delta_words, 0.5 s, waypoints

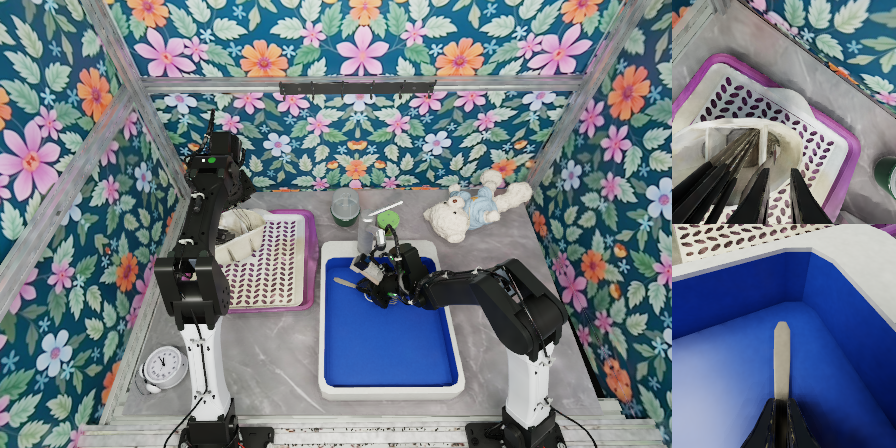R 62 871 478, -72 62 31, 40 1 92, 9. L -270 695 647, -13 86 49, 83 -17 52, 16. Camera 892, -1 78 63, 100 1 0

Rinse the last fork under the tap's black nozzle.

R up 8 near 3 tipright 1 close 9 L left 1 near 1 tipaway 0 open 1
